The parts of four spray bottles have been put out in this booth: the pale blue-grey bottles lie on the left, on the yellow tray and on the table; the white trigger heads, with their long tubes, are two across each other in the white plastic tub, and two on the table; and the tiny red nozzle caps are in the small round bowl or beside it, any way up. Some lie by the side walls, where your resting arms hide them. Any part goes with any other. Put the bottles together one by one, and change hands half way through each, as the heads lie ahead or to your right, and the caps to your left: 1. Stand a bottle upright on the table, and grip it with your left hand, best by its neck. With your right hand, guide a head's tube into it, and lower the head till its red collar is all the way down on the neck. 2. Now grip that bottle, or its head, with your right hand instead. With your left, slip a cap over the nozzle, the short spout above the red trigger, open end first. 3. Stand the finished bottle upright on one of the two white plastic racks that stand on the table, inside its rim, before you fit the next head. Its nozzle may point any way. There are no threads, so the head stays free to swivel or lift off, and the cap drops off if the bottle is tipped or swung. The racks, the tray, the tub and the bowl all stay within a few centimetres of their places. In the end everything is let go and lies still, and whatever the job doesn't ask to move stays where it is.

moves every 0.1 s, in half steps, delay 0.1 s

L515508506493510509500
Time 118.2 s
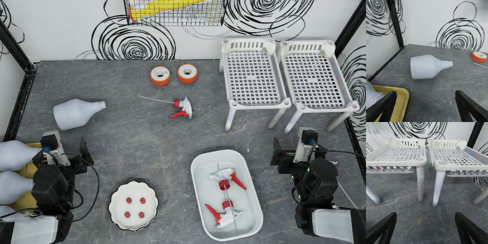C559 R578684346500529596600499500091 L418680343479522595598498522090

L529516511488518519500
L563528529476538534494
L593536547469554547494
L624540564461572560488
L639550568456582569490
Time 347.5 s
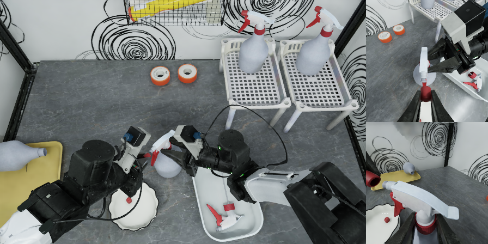C559 R487672335406517531532503595032 L478658324551559563579497439016

L507500513
L507506505
L508506503
L506504503
L502502498
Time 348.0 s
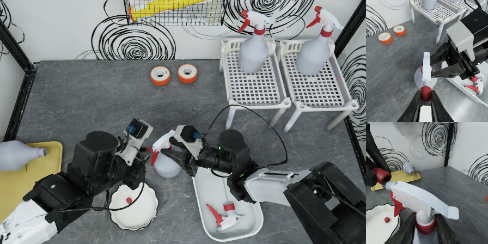C559 R487672335406517531532503595032 L479658326551560562579496439016

L500504496
L500502496
L500504496
L500504496
L500504496
L500504496
L500504496
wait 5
L504512500
L510522503
L510530503
L508538501
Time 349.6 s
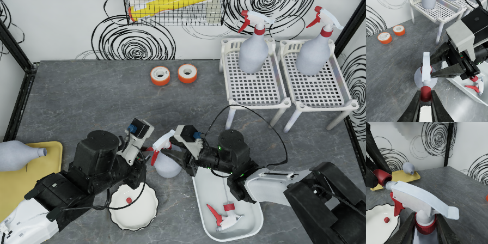C559 R488673336407517532533503594032 L480659326551561561579497438016

L506534501
L506528501
L506524501
L508520503498498500500
L509516505502498496500
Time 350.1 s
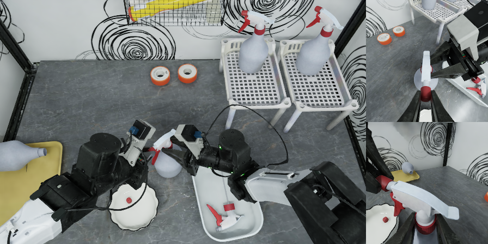C559 R488673336407517532533503594032 L480661327551559563579497438016

R498498498 L509510507509498493500
R496500496 L509506507516498486500
R495500493 L507502507522498480500
R493500491 L507498505527498477500
R493500491 L507496507529498475500
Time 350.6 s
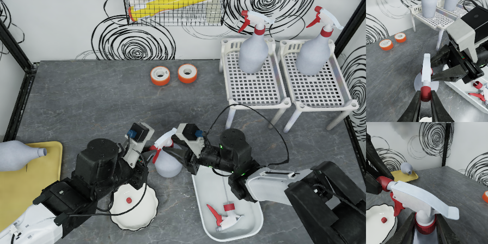C559 R489673337407517533534502594032 L481661328555548569579498438016

R495500491 L506492505529498475500
R495500493 L506488505529498473500
R495500493 L506488503529498473500
R497500494 L504486502529498473500
L504492502523498478500
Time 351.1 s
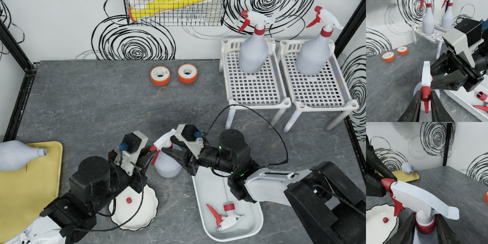C559 R488673336407517532533503594032 L481661328560526576579498438016

L504496502518498482500
L504496502512498487500
L502496500507498491500
L502496500505498493500
L500496500503498494500
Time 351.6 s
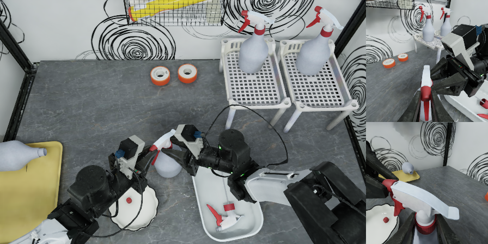C559 R488673336407517532533503594032 L482661328561519577579498438016

L500498500503498494500
L500498500503498494500
hold
hold
hold
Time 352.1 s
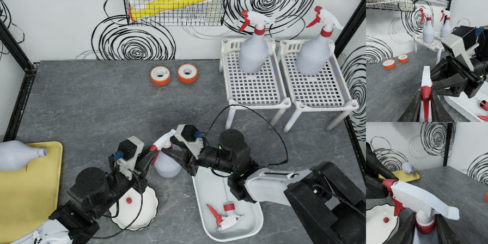C559 R488673336407517532533503594032 L482661328561517578579497439016

hold
hold
L500500500500500500519
L500500500500500500519
R502500502498502498521 L500500500500500500513
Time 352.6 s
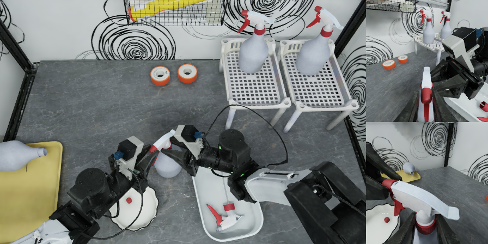C559 R487672334406516529529503596032 L482660328561516578579497439033

R507502513498508498521
R508502515498510498513 L500504500
R506502515498510498500 L500506500
R506502515498508498500 L500506500
R505502511498506500500 L500504500
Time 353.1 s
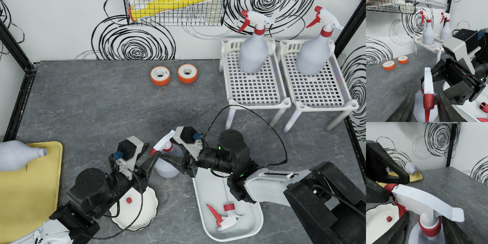C559 R487672334406516529530502595051 L482660328561516578579497439034

R508498499500496502500
R509496489502488504500
R520502484501476506505 L495508493496500502500
R528508481503464508505 L491512489494500503500
R528522487503456510506 L481508476493500507500
